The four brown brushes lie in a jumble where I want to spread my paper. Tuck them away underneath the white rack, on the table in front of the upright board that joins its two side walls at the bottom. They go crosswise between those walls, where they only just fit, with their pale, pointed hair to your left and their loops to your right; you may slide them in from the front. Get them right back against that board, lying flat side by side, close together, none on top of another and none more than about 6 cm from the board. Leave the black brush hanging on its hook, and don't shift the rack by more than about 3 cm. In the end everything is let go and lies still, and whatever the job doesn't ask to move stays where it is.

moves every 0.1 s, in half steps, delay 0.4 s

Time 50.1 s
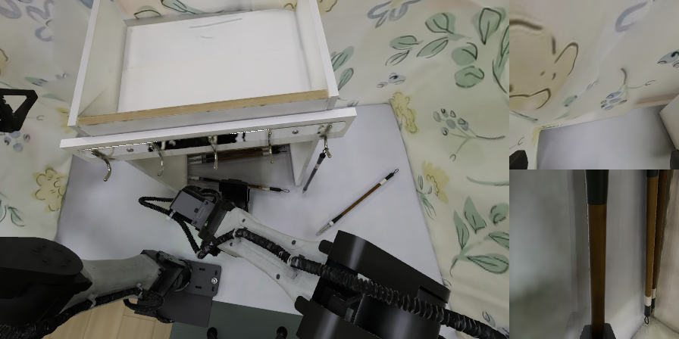C571 R482650293512574566508433574007 L385580316511555583599500487094

R487496548514478511494
R496500538510488508494
R493502523510494508494
R491502514508498508494
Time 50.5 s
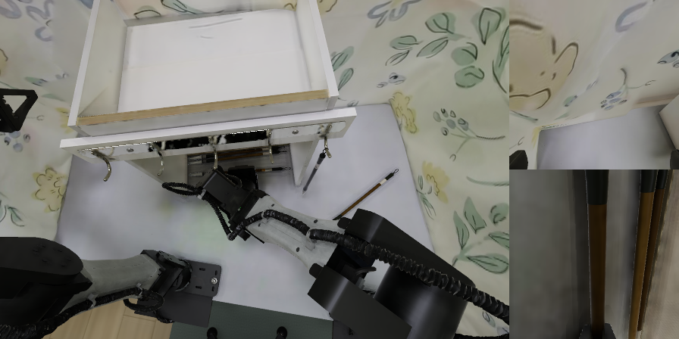C571 R482653303495572570495430571007 L385580316511555583599500487094

R490502510510500508494
R490504510510500508494
R492502510510500508494
R492504510510502508494
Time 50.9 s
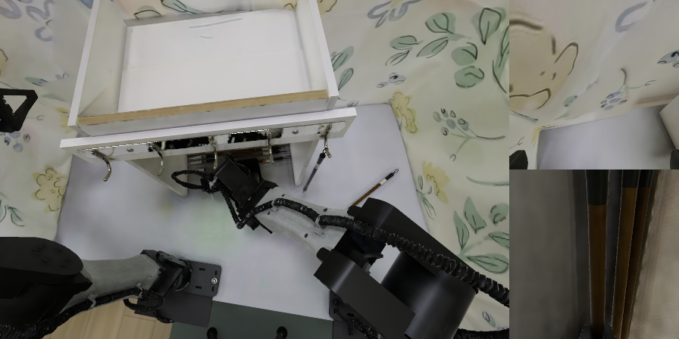C571 R483653308490571569490430571007 L385580316511555583599500487094

R492502510508502508494
R492500510507502508494
R494500507505502505494
R497500505
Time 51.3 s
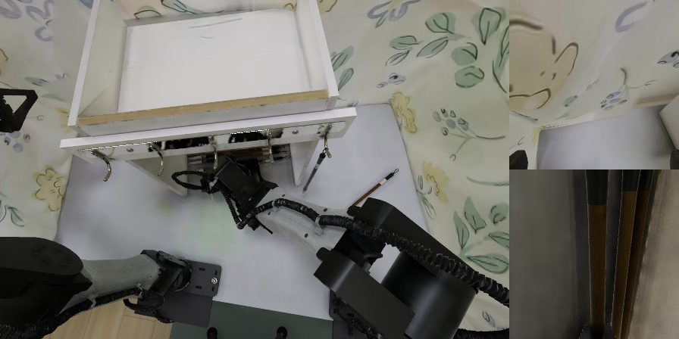C571 R483653308489571570490429570007 L385580316511555583599500487094

hold
hold
hold
hold
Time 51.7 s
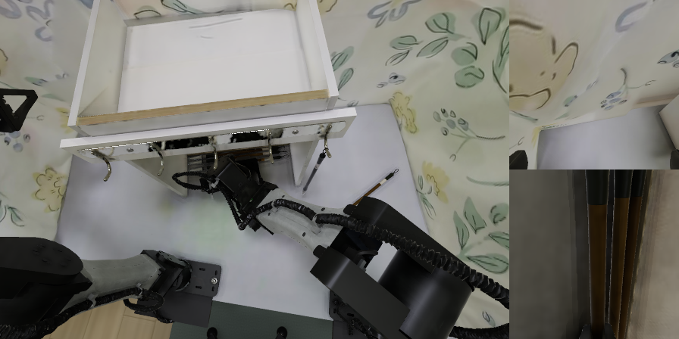C571 R482653309487569572492427568007 L385580316511555583599500487094

R505500497498502498514
R507500495498502498510
R516488473495502495508
R526484446487500493500
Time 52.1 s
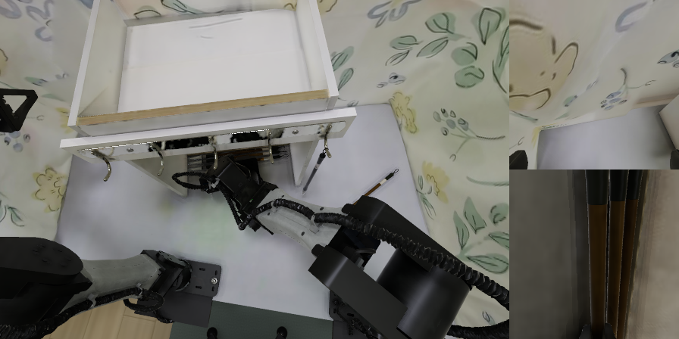C571 R481653309486568572492427568007 L385580316511555583599500487094

R554472404480496489505
R574462371474492488506
R591456350468486487508
R596458345465484490505
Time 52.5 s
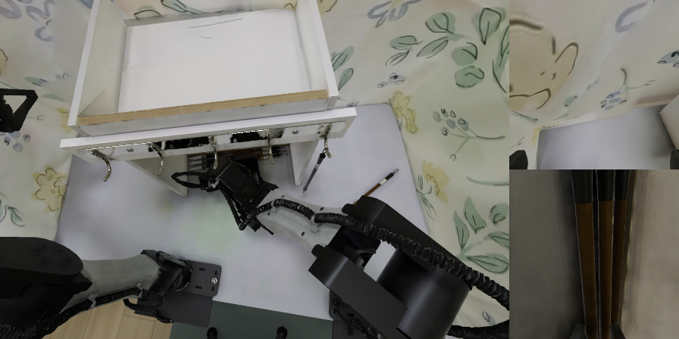C571 R482652309487567573494426566017 L385580316511555583599500487094

R609470344460478487500
R617480342454472484500
R624484358451460483500
R631486371448450484500
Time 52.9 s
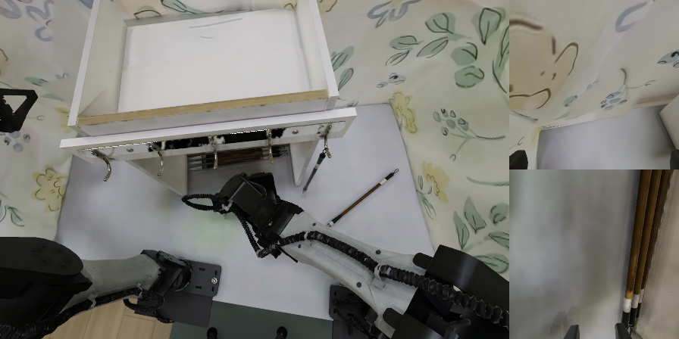C571 R493647292488574566487433573025 L385580316511555583599500487094

R646484407446450484500
R651482429444448483500
R650476460437454478500
R638454488437458478500
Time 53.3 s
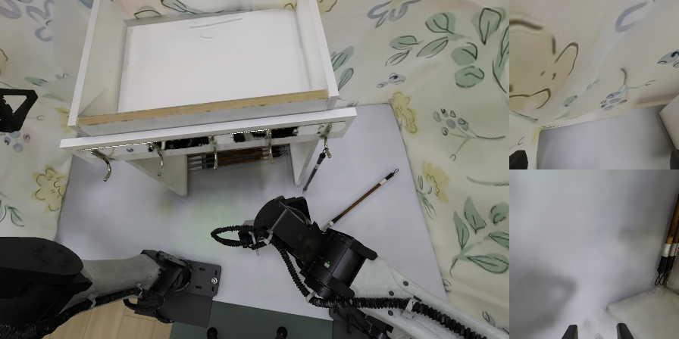C571 R510640274483583553478445580026 L385580316511555583599500487094

R613444515443464479500
R602452523447470480500
R573476514458476485500
R557490513470482487500
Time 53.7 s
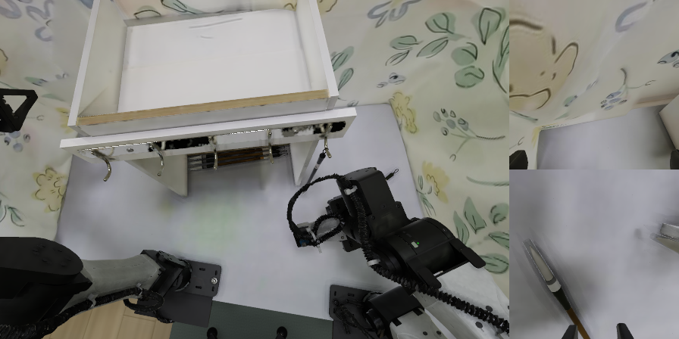C571 R538637272490595530469468590026 L385580316511555583599500487094

R533512489475488492500
R518524475478492497500
R506512473484494500500
R502502474489494502500
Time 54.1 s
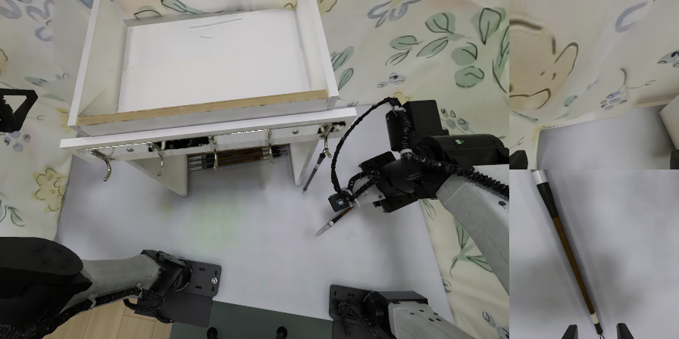C571 R554634283499599510462490592026 L385580316511555583599500487094

R499498475491494502500
R499496475492496500500
R499494475492496500500
R499494475491496502500
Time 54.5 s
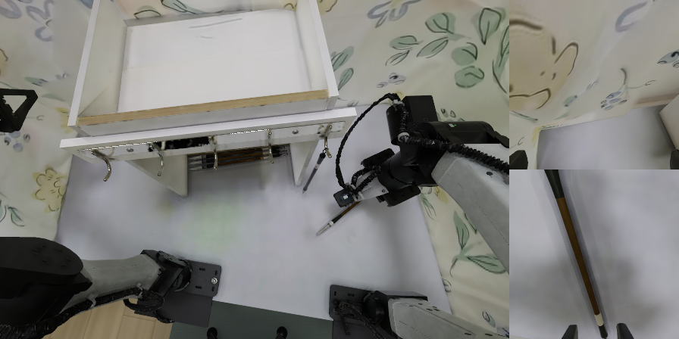C571 R558638284501600503460497591026 L385580316511555583599500487094

R499494477491496502500
R499494477491498502500
R497494479493498503500
R497494485
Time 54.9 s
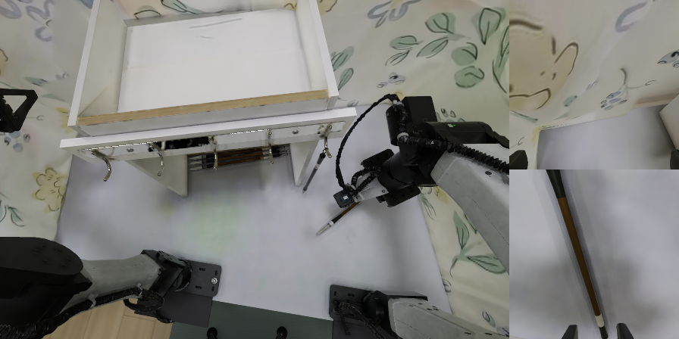C571 R558638284501600503459498591026 L385580316511555583599500487094

R498494491
R497494495
R496496499
R496498501
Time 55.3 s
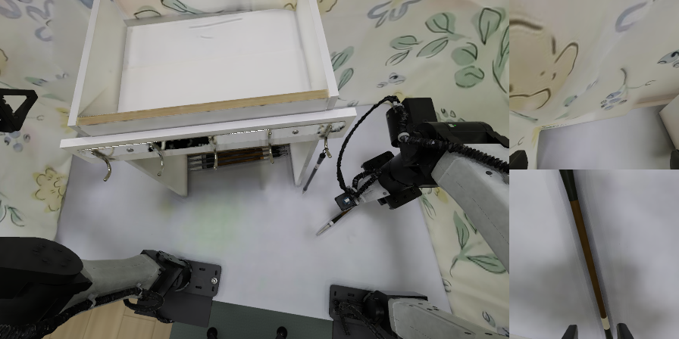C571 R558638282501600500458501591026 L385580316511555583599500487094

hold
hold
hold
hold
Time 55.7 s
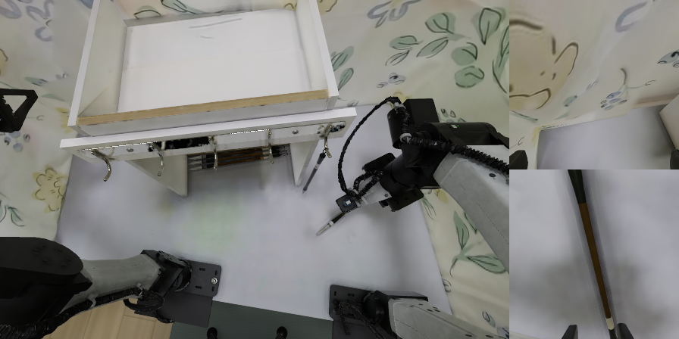C571 R558637281501600499457501590026 L385580316511555583599500487094

hold
R499526514507500497500
R498552528515498495500
R498576528515498495500
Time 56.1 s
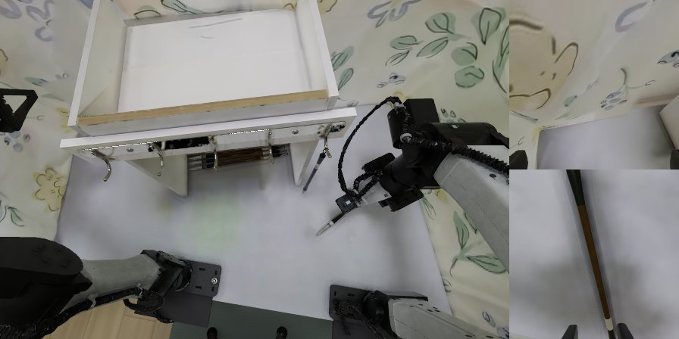C571 R558637281500600499457501591026 L385580316511555583599500487094

R497582532515496495500
R497572530511496496500
R499566524507498495500
R500546520505498495500
R500530516503498497500
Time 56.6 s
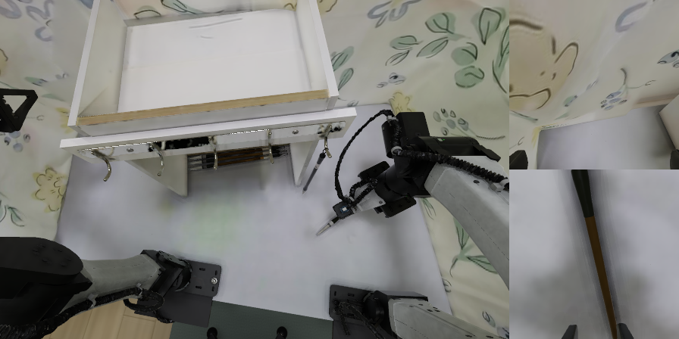C571 R557645279500600499457501590026 L385580316511555583599500487094

R500518518
R500514516
R501512515
R501510515
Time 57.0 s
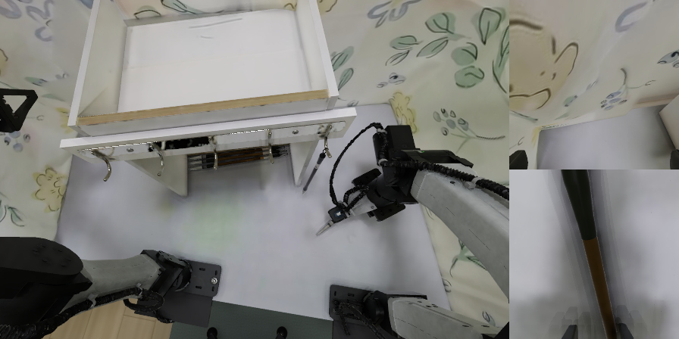C571 R557653278500600499457501590026 L385580316511555583599500487094

R501510515
R501510515
R501508515503498497495
R502504511503500497495
R502502509503500497494
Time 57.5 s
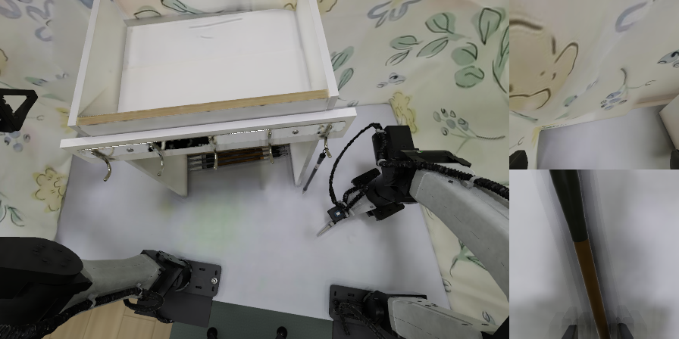C571 R557654279500600499457501590026 L385580316511555583599500487094

R503502507501500496494
R503502505500500498494
R503502503500500498494
R504502501500502498494
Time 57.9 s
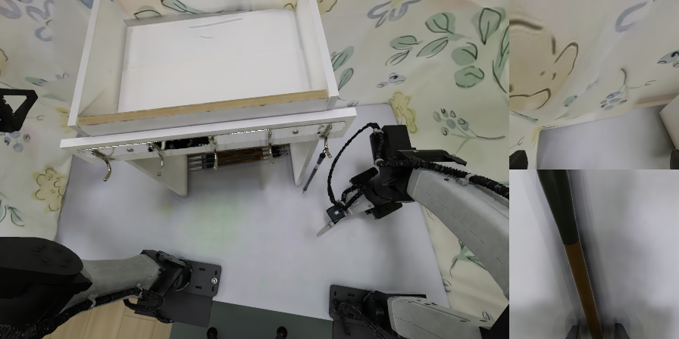C571 R557655279500600500456500590021 L385580316511555583599500487094

R504502499498502498495
R504502499498502498495
R503502497498502500495
R503502497498502500495
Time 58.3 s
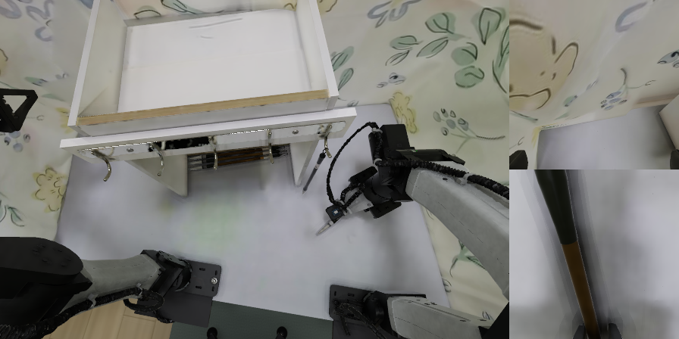C571 R556655280501600501455499589013 L385580316511555583599500487094

R503502497498502500495
R503502497498502500495
R502480482492502500507
R503458470486502499500
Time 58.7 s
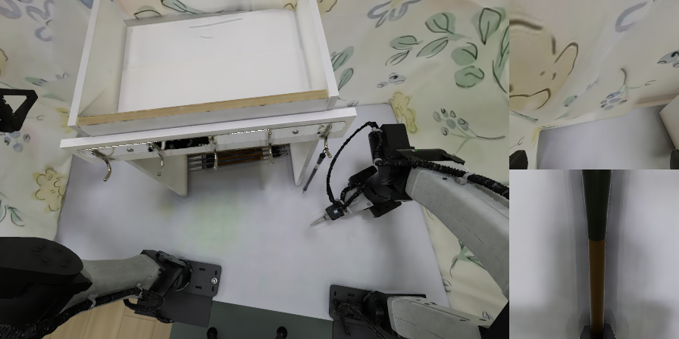C571 R557655281501600501455499589007 L385580316511555583599500487094

R502430484492502500500
R500404502502502500500
R499418504
R500440492
R499464477
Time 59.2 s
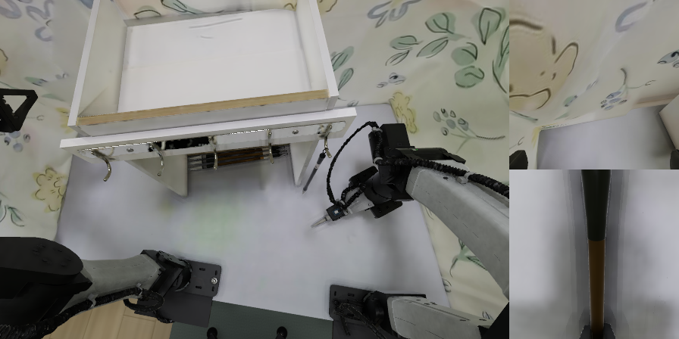C571 R557653280502600499455502589007 L385580316511555583599500487094

R499474477
R498474483
R497474485
R498476489
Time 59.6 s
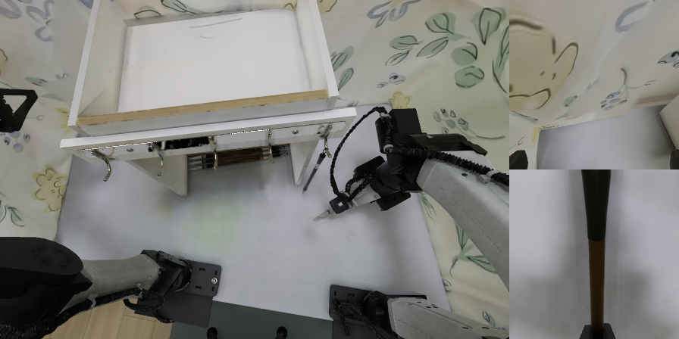C571 R557645283503600502455500589007 L385580316511555583599500487094

R499482496
R498490498
hold
hold
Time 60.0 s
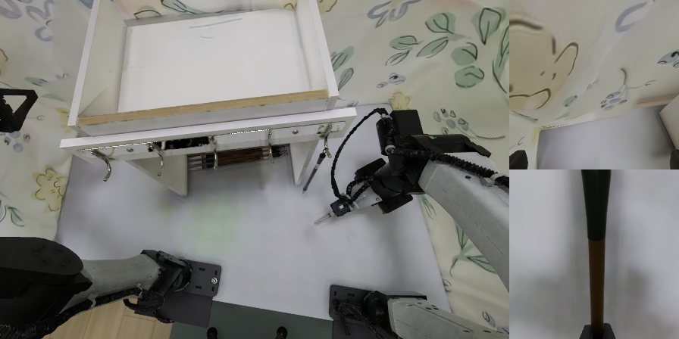C571 R557644281503600500456501590007 L385580316511555583599500487094

hold
R497500503
R497500503
hold
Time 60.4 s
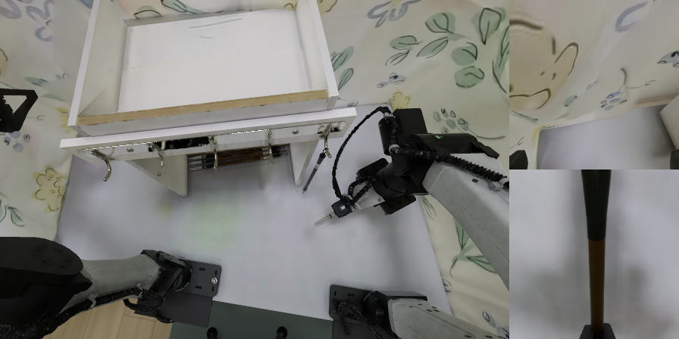C571 R557642280503600500456501590007 L385580316511555583599500487094

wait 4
R481496504515516507490
R464492504530532513493
R439488486548550515494
R420492472560562517494
R399492473565570519494
R394490489572578518494
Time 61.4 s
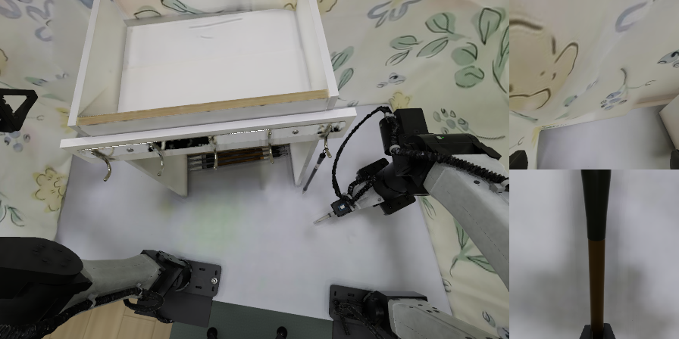C571 R556641280501600503459498591006 L385580316511555583599500487094

R380498512565578512494
R375506525557578509494
R373514537547576500494
R371514545540572495494
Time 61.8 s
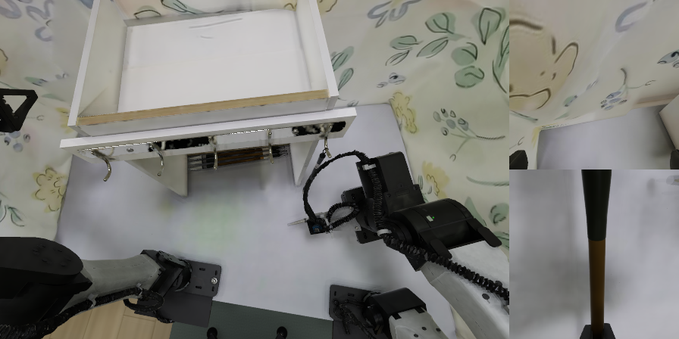C571 R541638271496595530479470593006 L385580316511555583599500487094

R357500554542566497494
R353492551540558497494
R368500548536546496494
R387508547533536491494
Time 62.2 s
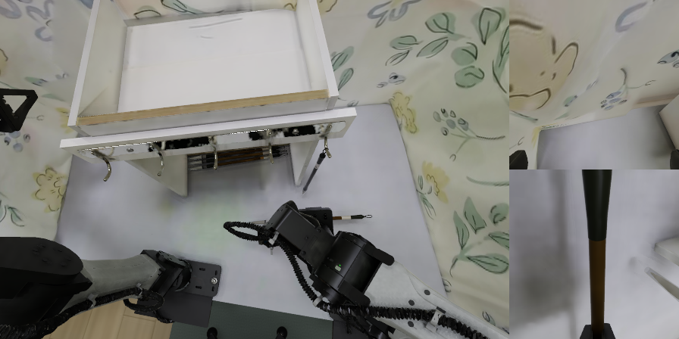C571 R519642268509589544496456590006 L385580316511555583599500487094

R416510557534520493494
R427510570536506496494
R450512585537490498494
R451514600539476500494
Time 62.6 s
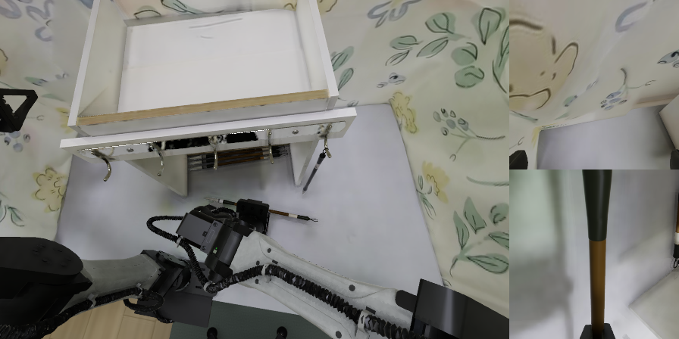C571 R490643275519583552517445582006 L385580316511555583599500487094

R458518605536462502494
R473528605533456499494
R483530597529450498494
R480518590526448502494
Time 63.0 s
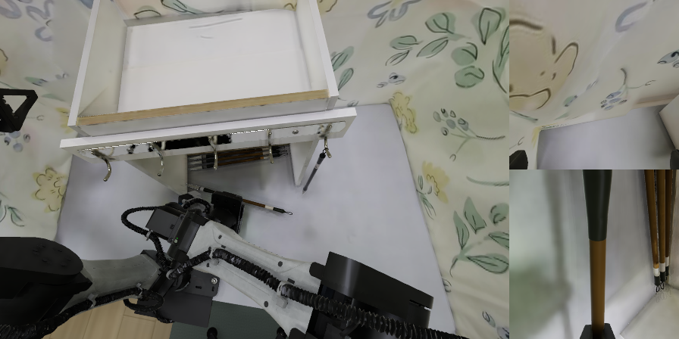C571 R478644282519577560520437575006 L385580316511555583599500487094

R484506580521456505494
R486496571517462506494
R494496556513476505494
R505502542510486502494
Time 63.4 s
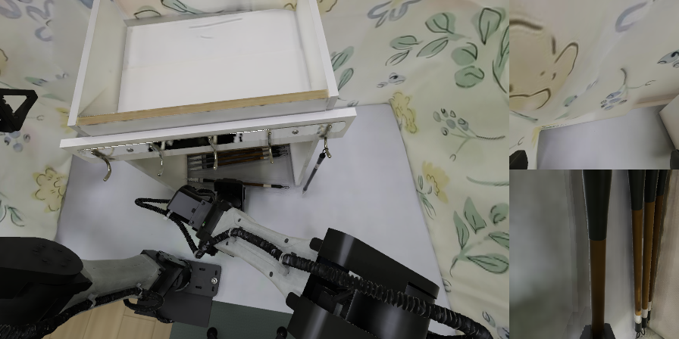C571 R478651294509573568505431572006 L385580316511555583599500487094

R504502528510492502494
R502502517510494502494
R501502513510496502494
R504502511508498502494
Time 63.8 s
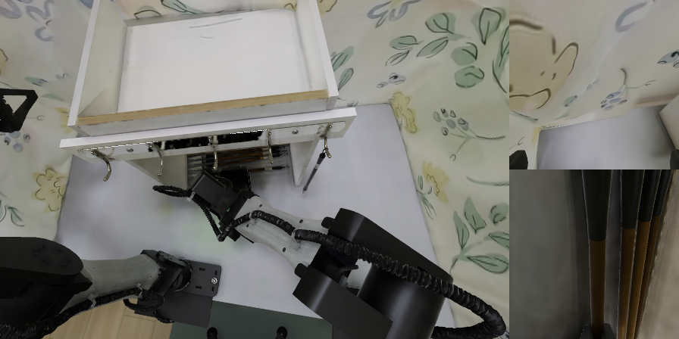C571 R479653303498571571494429571006 L385580316511555583599500487094

R504502511508500502494
R504502511508500502494
R506502510506500501494
R505502507
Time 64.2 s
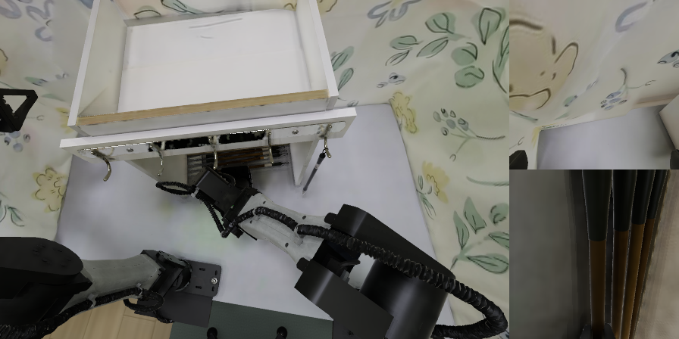C571 R478653304495570571493429570006 L385580316511555583599500487094

R505502505
R503502503
hold
hold
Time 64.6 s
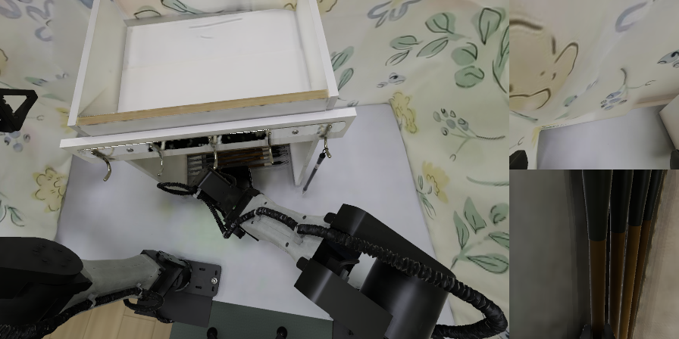C571 R478653305494569572493427568006 L385580316511555583599500487094

hold
R502500500500502498514
R502498500502502498510
R500502500500500498508
R501512494
R504514501
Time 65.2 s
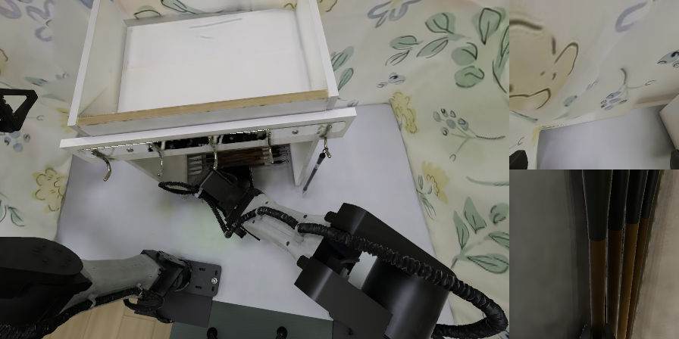C571 R479653305494568573493427568007 L385580316511555583599500487094

R504516509
R505516515
R502516519
R495514513
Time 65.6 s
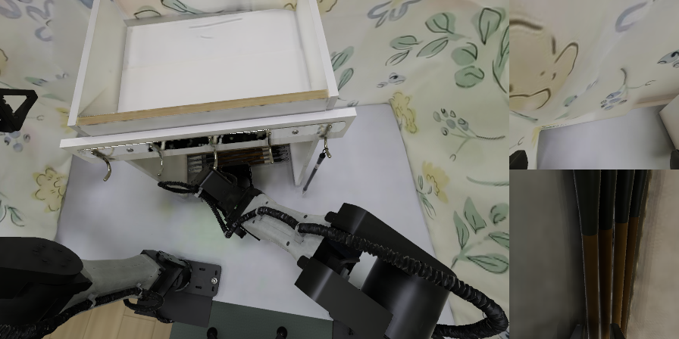C571 R479652306494567574494425566016 L385580316511555583599500487094

R490514508
R487514503
R487514503
R487514503
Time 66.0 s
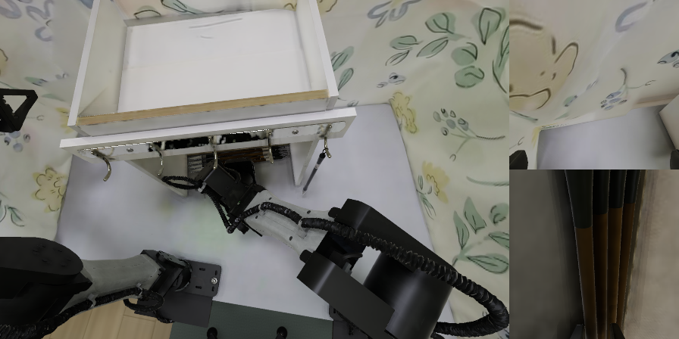C571 R481652308496567574494425566016 L385580316511555583599500487094

R487514501
R492514498
R495514497
R497514495
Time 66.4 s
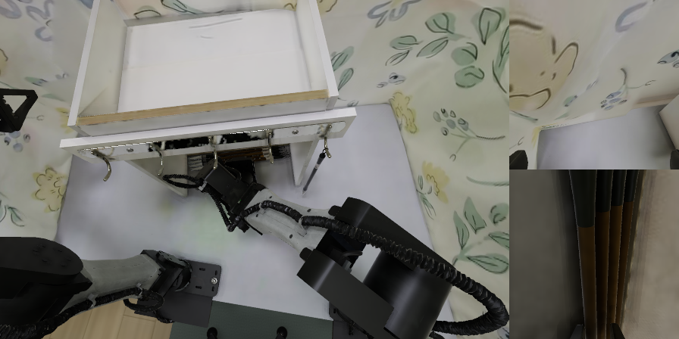C571 R481652309496566575493425566016 L385580316511555583599500487094

R497514493
R499512494
R499512494
R499514494
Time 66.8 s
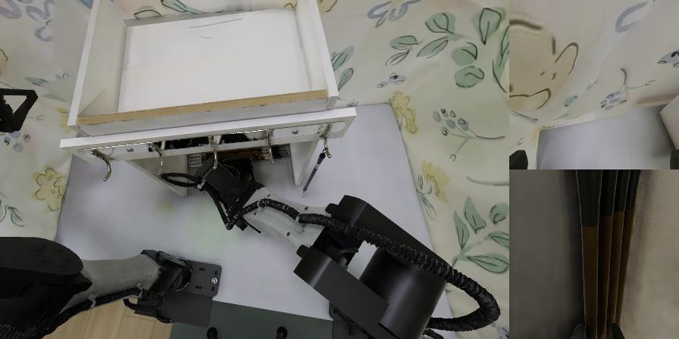C571 R480652310495566575493425566016 L385580316511555583599500487094

R499514494
R499512494
R499512494
R511502470493502496500
R522494446488504491500
R533470407484504490508
R545444371482504488508
R545422354483502492525
R539408361490502498520
R527412399499502504527
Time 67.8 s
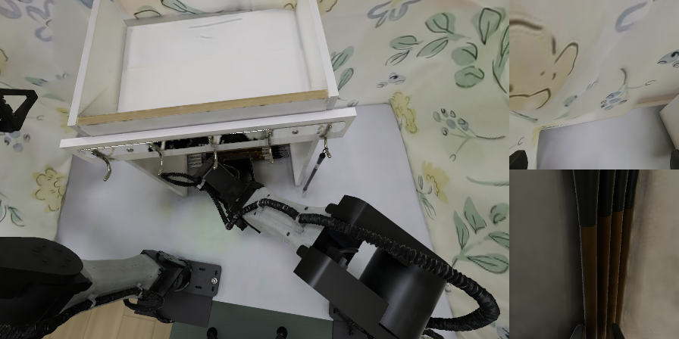C571 R480652309496567574494426567018 L385580316511555583599500487094

R519426426503502507517
R522454458505504503509
R526468477506508501500
R525472487506508501500
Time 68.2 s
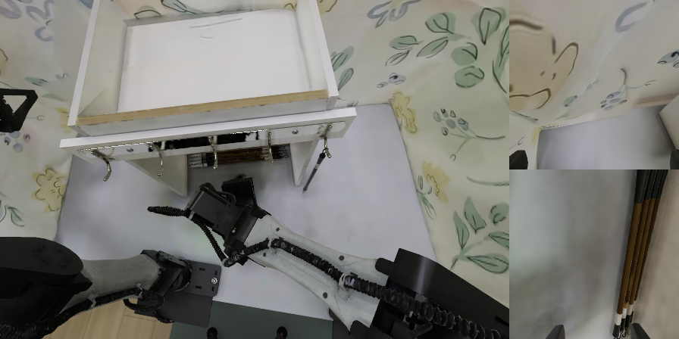C571 R481643289494574567489433573047 L385580316511555583599500487094

R520470492508506502500
R518468494510506502500
R516466493509506504500
R515468495509506504500
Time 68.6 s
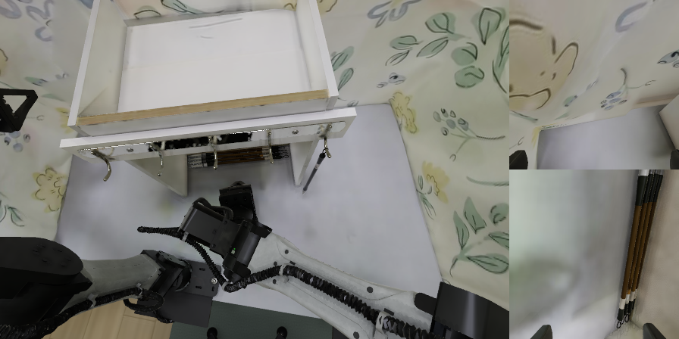C571 R481640283493575565489434574059 L385580316511555583599500487094

R511476498508504502500
R506488501
R504498501
hold
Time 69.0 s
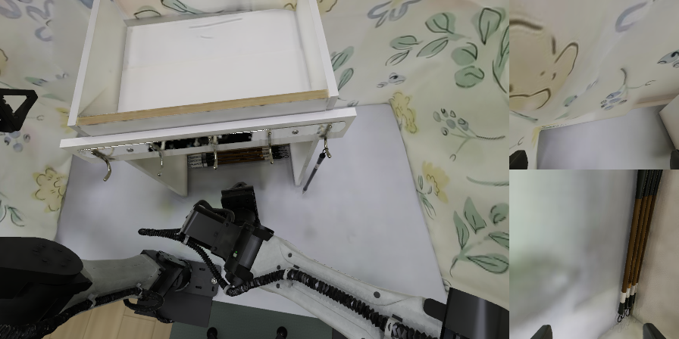C571 R483638282493574566490433574059 L385580316511555583599500487094

hold
hold
hold
hold
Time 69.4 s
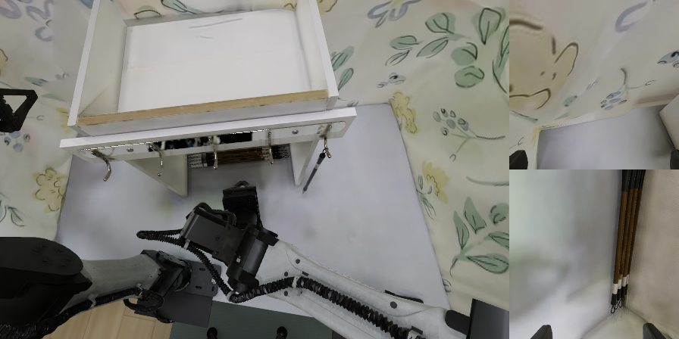C571 R484635282494572569491431572059 L385580316511555583599500487094

hold
hold
hold
hold
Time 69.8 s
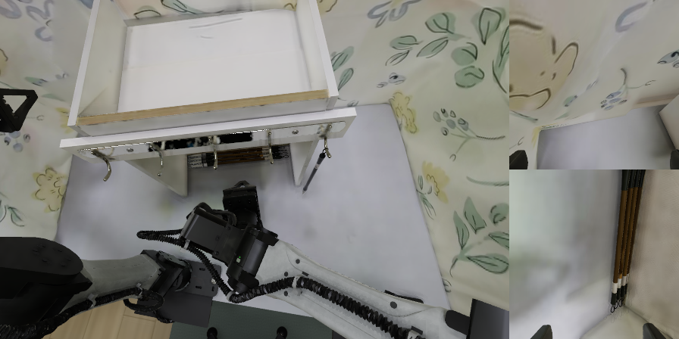C571 R484635282495572569491431572059 L385580316511555583599500487094

hold
hold
hold
hold
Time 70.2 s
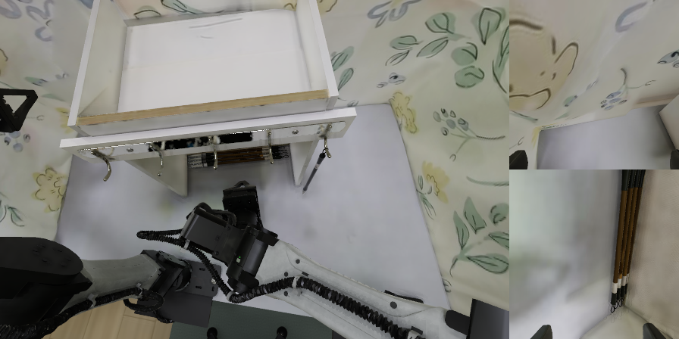C571 R484635282495572569491431572059 L385580316511555583599500487094

hold
hold
hold
hold
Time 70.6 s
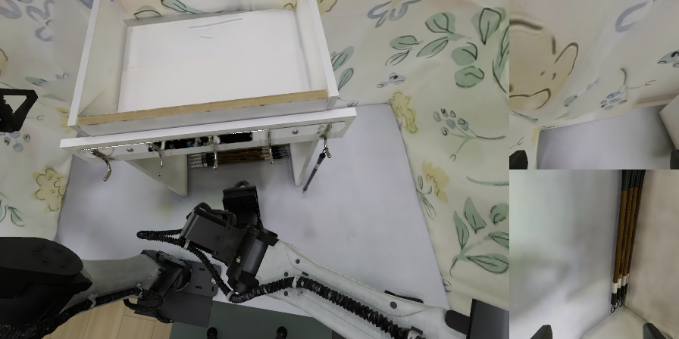C571 R484635282495572569491431572059 L385580316511555583599500487094

done
